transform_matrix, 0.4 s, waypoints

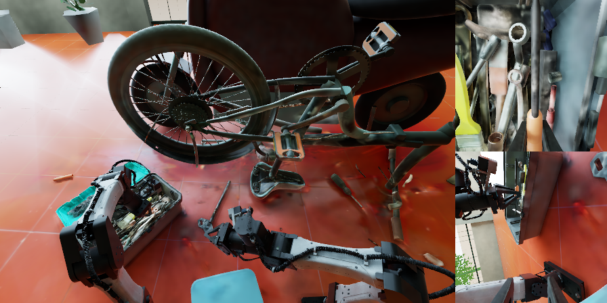R 185 91 209, 33 83 -44, -14 -42 -90, 32. L 330 357 117, 7 -22 -97, -60 -79 13, 14. Camera -79 33 887, 69 -1 -72, -4 -100 -2
right matrix: 0.934 -0.144 0.327 0.185 -0.357 -0.419 0.835 0.091 0.017 -0.896 -0.443 0.209; gripper: 0.032
left matrix: 0.800 -0.595 0.073 0.330 -0.570 -0.792 -0.219 0.357 0.188 0.133 -0.973 0.117; gripper: 0.014

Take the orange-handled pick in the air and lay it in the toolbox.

right matrix: 0.934 -0.145 0.327 0.184 -0.357 -0.420 0.834 0.091 0.017 -0.896 -0.444 0.208
left matrix: 0.759 -0.640 0.121 0.344 -0.628 -0.768 -0.125 0.372 0.173 0.018 -0.985 0.083; gripper: 0.000
